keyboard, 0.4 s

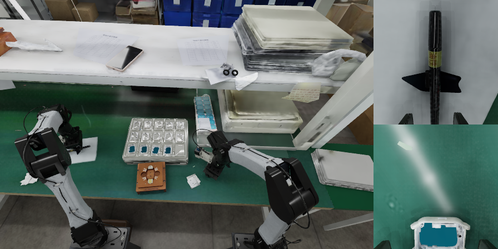R 138 799 360, -16 98 12, 52 -1 85, 77. L -518 787 472, -1 100 4, -34 -4 94, 36. Camera 1466, 2 79 62, 100 -2 0

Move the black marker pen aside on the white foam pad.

R> d1 f10 s1 k1 l1 x1 L> d1 f11 s1 k1 l1
